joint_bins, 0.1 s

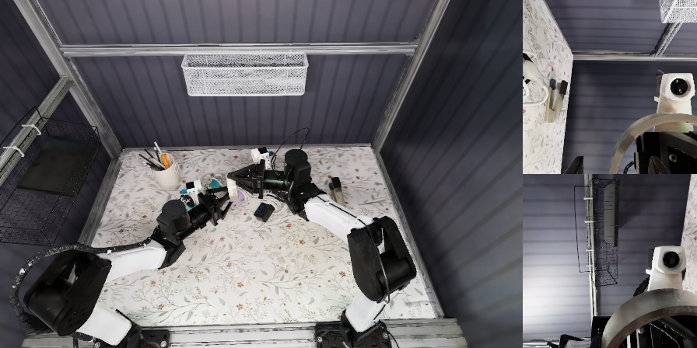R joints 25 98 64 32 -57 89, 359 16 299, 15 99 -1, -2 -1 -100, 7. L joints -31 90 35 53 17 -90, 354 30 222, 66 -75 -2, 2 -1 100, 43. Camera -114 -52 904, 62 -1 -78, -3 -100 0

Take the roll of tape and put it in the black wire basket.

128 128 128 128 128 128 0 128 128 128 127 128 128 0
